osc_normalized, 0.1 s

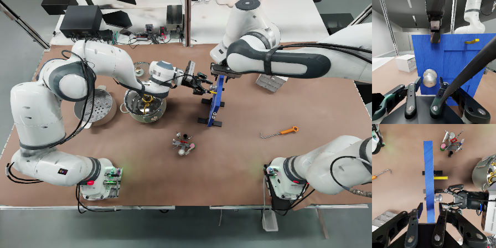R 426 -154 301, 0 0 -100, 20 98 0, 46. L 448 -118 189, -20 -95 -25, -98 21 -1, 55. Camera -51 22 935, 35 1 -94, 0 -100 -1

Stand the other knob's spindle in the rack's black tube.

[0.000, 0.000, 0.000, 0.000, 0.000, 0.000, -0.07, 0.000, 0.000, 0.000, 0.000, 0.000, 0.000, -0.29]
